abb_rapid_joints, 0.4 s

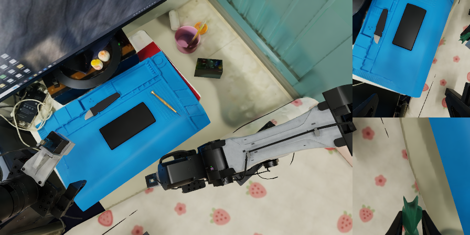R joints 65 75 30 -27 0 1, 103 -26 173, 13 30 -95, 90 -43 -1, 27. L joints -3 83 78 -77 24 69, 266 166 351, 11 -41 -91, -97 -26 0, 94. Camera 97 -11 868, 20 -17 -97, -65 -76 0
T_ROB_R: MoveAbsJ [65.3,75.0,30.5,-26.8,-0.1,0.8], vmax, fine, tool0;
T_ROB_R: g_MoveTo 27.5;
T_ROB_L: MoveAbsJ [-3.4,83.0,78.0,-76.6,23.9,69.3], vmax, fine, tool0;
T_ROB_L: g_MoveTo 93.6;

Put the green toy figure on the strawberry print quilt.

T_ROB_R: MoveAbsJ [70.1,90.1,31.7,-8.0,1.1,1.6], vmax, fine, tool0;
T_ROB_R: g_MoveTo 16.4;
T_ROB_L: g_MoveTo 94.6;
